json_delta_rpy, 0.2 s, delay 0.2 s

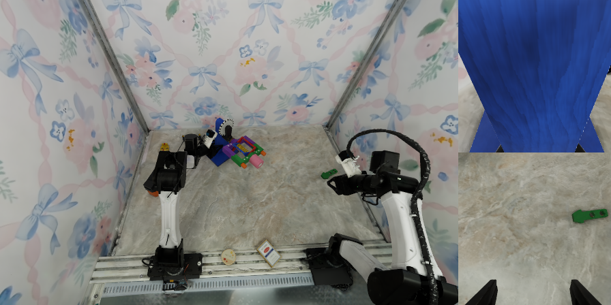R 227 -328 216, 55 14 -82, 24 -97 0, 63. L 562 136 71, 61 -75 -28, -78 -63 0, 40. Camera -123 113 859, 62 -3 -78, -5 -100 1

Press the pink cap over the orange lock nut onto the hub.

{"right": {"grip": 0.69}, "left": {"position": {"x": -6.9, "y": -6.1, "z": -0.6}, "rotation": {"roll": 0.3, "pitch": 0.1, "yaw": -1.2}, "grip": 0.00}}
